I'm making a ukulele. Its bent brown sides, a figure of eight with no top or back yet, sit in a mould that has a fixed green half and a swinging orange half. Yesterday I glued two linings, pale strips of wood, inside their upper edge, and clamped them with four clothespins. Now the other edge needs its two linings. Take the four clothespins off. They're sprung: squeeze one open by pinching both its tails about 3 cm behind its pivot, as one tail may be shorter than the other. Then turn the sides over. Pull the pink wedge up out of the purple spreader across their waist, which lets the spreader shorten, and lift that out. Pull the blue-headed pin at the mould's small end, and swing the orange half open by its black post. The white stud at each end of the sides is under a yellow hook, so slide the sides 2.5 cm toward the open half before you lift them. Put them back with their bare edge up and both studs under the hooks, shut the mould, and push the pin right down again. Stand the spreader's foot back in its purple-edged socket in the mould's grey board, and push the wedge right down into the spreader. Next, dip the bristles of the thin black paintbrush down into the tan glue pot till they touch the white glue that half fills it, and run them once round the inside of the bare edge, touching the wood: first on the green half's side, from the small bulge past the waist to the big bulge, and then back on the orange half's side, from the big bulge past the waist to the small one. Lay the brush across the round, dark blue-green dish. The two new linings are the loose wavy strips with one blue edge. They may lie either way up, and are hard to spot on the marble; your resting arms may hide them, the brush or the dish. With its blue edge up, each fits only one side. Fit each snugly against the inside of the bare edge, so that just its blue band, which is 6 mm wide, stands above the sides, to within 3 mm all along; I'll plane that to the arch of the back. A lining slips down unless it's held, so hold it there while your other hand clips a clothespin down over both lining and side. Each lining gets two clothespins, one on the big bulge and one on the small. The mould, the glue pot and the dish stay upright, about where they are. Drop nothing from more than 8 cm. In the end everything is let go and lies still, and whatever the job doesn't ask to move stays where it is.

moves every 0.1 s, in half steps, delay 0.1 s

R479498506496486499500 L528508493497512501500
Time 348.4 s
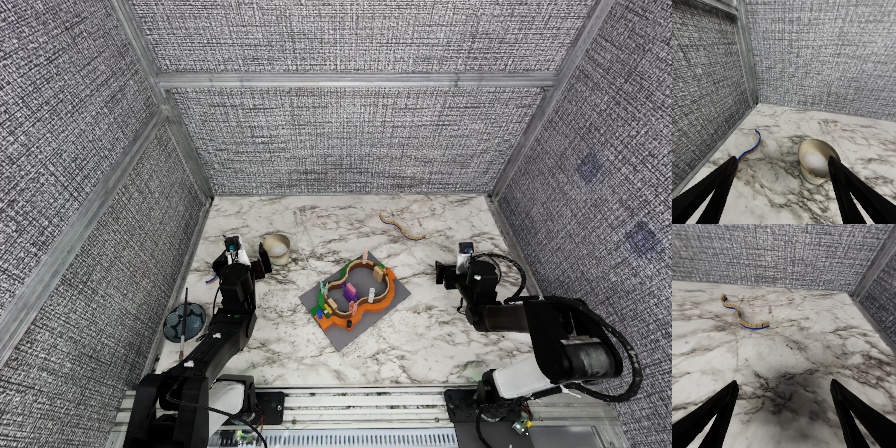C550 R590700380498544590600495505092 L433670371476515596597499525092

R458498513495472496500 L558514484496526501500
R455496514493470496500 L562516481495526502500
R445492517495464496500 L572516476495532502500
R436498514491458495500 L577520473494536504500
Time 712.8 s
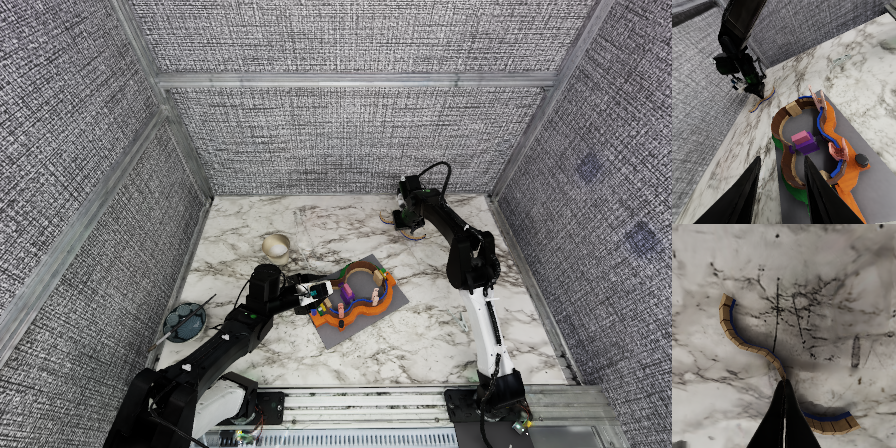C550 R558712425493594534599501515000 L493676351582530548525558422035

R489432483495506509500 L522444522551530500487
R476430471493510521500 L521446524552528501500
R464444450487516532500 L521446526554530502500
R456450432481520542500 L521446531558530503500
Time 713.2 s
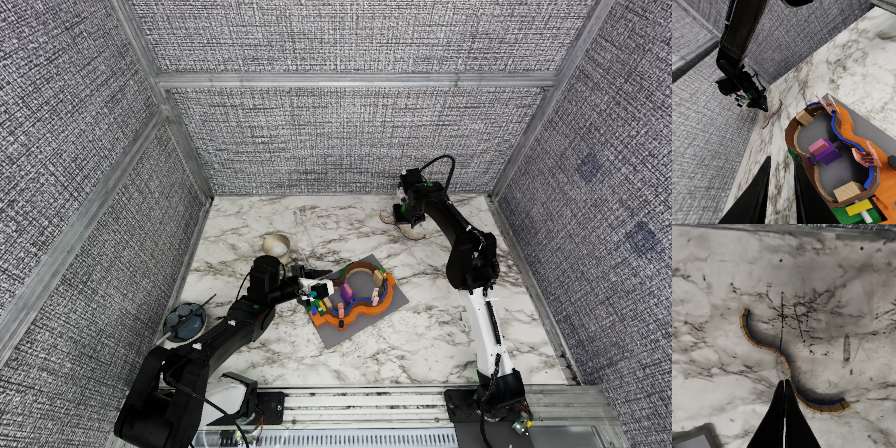C550 R556707423489594532599508510000 L496672354587522543515573433022

R449426432484522547500 L519448532560530504500
R444402443489524551500 L517448529562530504500
R440394448490524554500 L516452527562530504500
R441402444486524552500 L514456526562528504500
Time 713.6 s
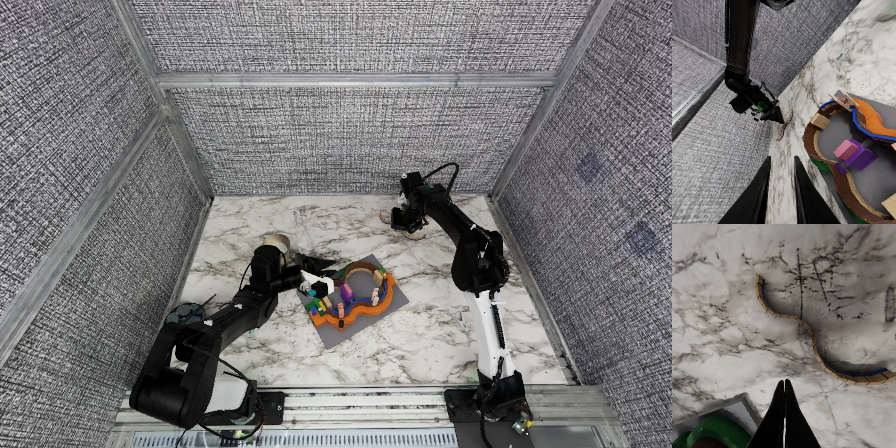C550 R549702414473593524596529496000 L498667359592515537506587451022

R443412438482522553500 L512460525562528504500
R444414436480522552500 L511464525562528504500
R444414434478522552500 L511466525562526504500
R446408435477520549500 L509470524562526504500
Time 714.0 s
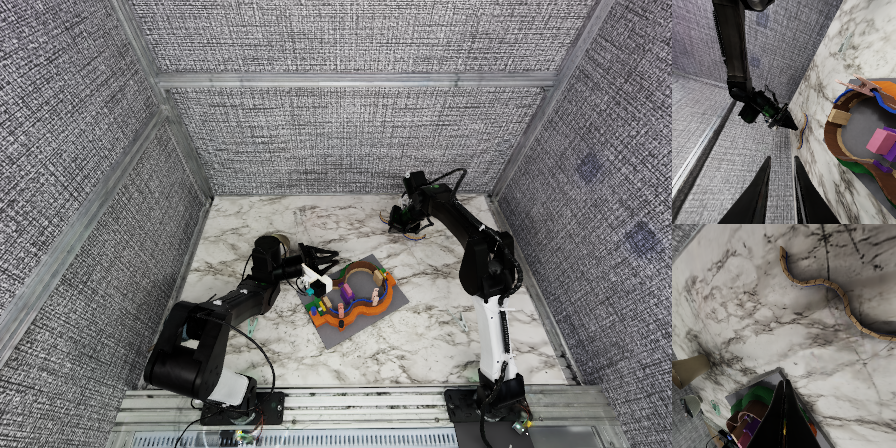C550 R542695405456588518586547480000 L500664364595508530499597475022

R447406433475520548500 L507472522562524504500
R447404431473518548500 L505476523560524504500
R451408426470516549500 L504478520560524504500
R452408424469516548500 L502482513546518503500
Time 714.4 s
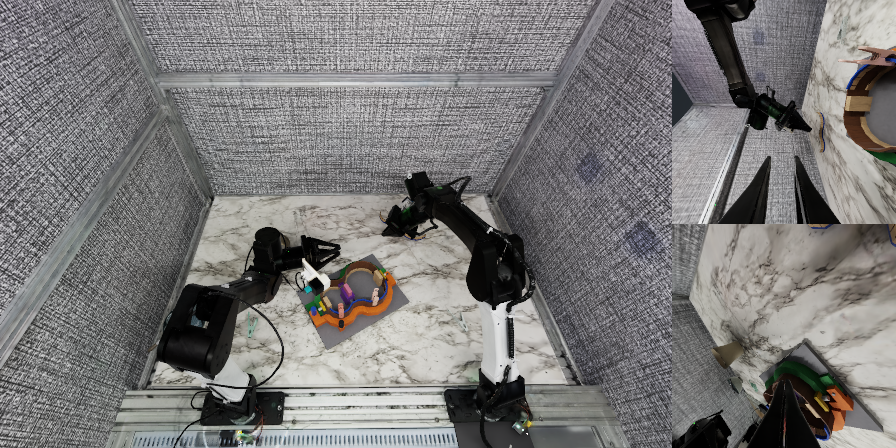C550 R534687396440579511572559463000 L501662367598503522496600502022

R455408423467514546500 L501486504529512502500
R456406424464512545500 L500490500517508500500
R457404422464510545500 L499494502511506499500
R460406419460508541500 L499496504506506500500
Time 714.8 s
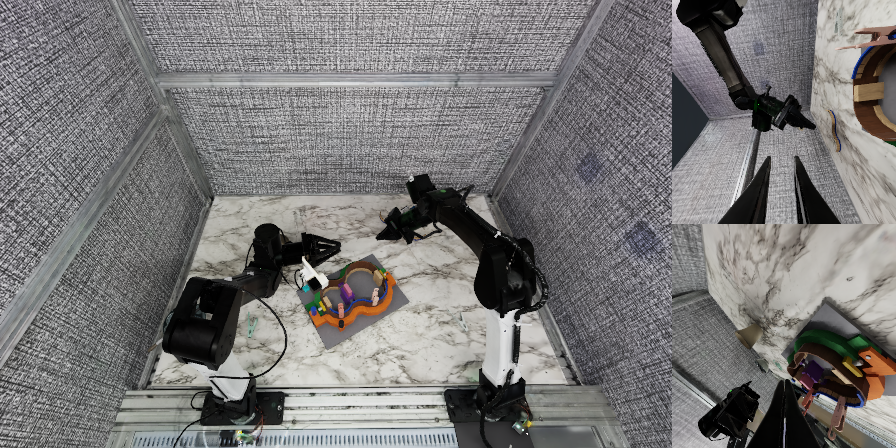C550 R528679387427568503556563446000 L501660367598501518496599513022

R463408416459508541500 L499500504
R465408416457506540500 L499500504
R469410413455504539500
R480424436471502530500
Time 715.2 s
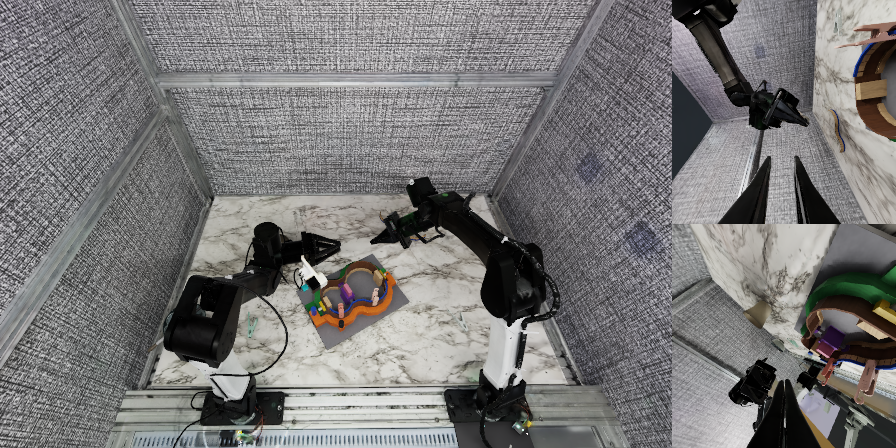C550 R523671377417555493543557430000 L501660368599501516496599516022

R483426439471500528500
R486430442474500527500
R487432440473500524500
R490440450482498521500
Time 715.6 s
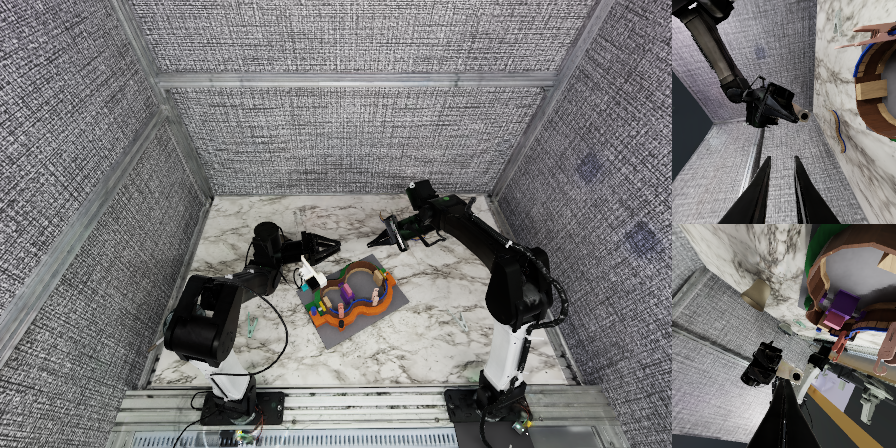C550 R520666371412546487537548421000 L501660368599501516496599516022

R492440455485498518500
R495444458488496517500
R497448459488496517500
R497450459488496515500
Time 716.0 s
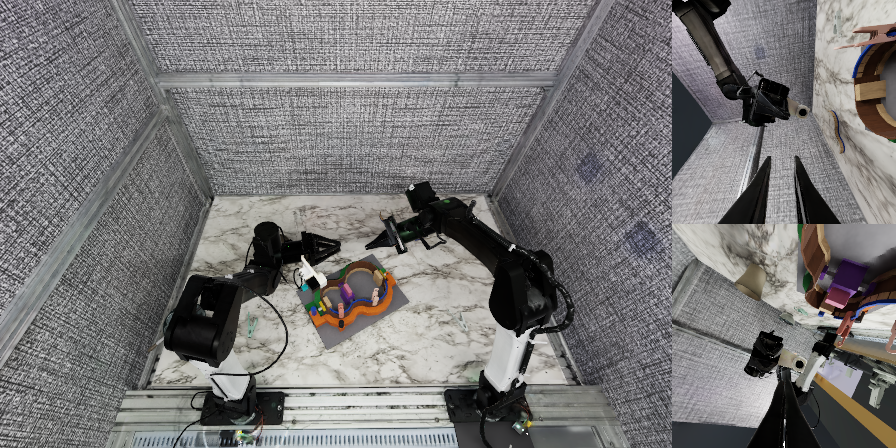C550 R519662368410540484534544417000 L501660368599501516496599515022

R499452460488496515500
R498452461490496516500
R500452462491496514500
R500454464493496514500
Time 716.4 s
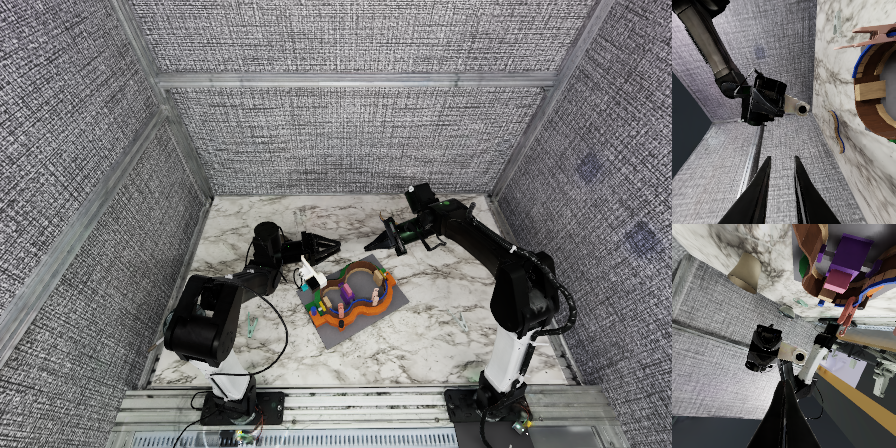C550 R518661365409536481533539414000 L501660368599501516496599515022

R502456469498496512500
R503460472501498511500
R505462474501498509500
R504464476501496509500
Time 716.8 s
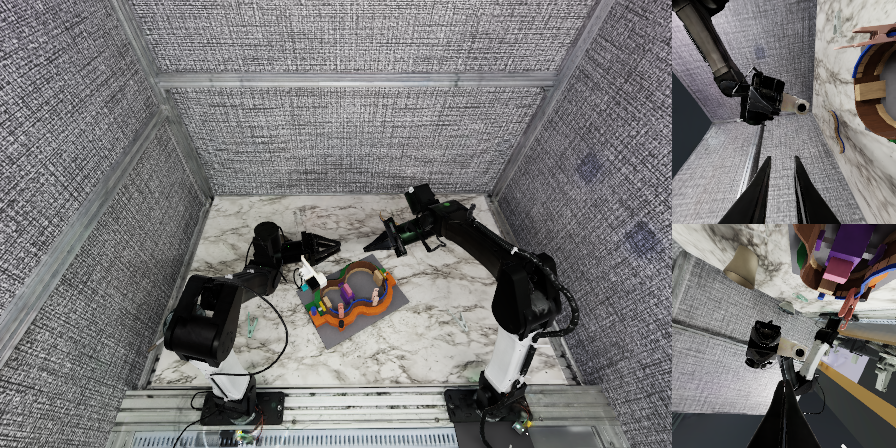C550 R517660364408534480532537413000 L501660368599501516496599515022

R503464478503496510500
R505464479503496510500
R505468480504496508500
R505478485
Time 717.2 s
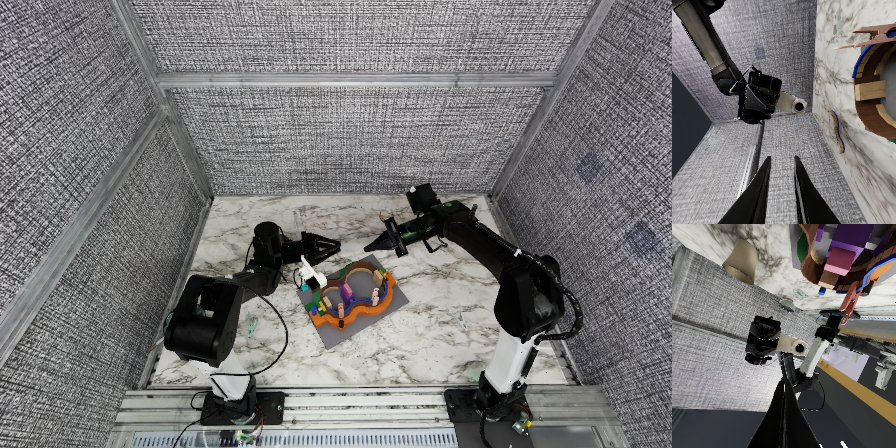C550 R518656362407532480532539414000 L501660368599501516496599515022

R503494492
R501506498
R502508501
R501508503
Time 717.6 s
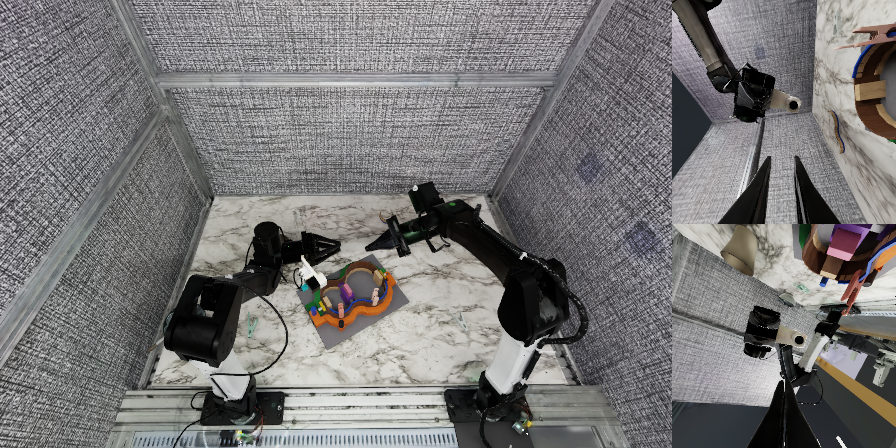C550 R518654361407530479532540414000 L501660368599501516496599515022

R501506503
R499506502
R499506502
R499506502
